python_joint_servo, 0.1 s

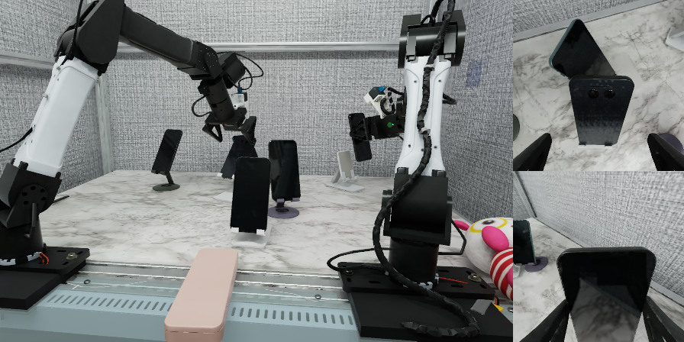R joints -19 119 83 6 -56 -26, 546 -344 181, 73 62 -28, 65 -76 2, 72. L joints -34 117 103 -40 -8 -11, 452 24 167, 55 -21 -81, -35 -94 0, 98. Camera -438 -124 276, 97 10 -22, 10 -100 0
right.servo_j([-0.329, 2.080, 1.451, 0.109, -0.972, -0.455])
right.gripper.move(0.072)
left.servo_j([-0.598, 2.044, 1.791, -0.702, -0.138, -0.195])
left.gripper.move(0.098)

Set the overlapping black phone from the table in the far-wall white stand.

right.servo_j([-0.283, 2.183, 1.506, 0.243, -0.986, -0.360])
right.gripper.move(0.062)
left.servo_j([-0.596, 2.042, 1.787, -0.702, -0.136, -0.194])
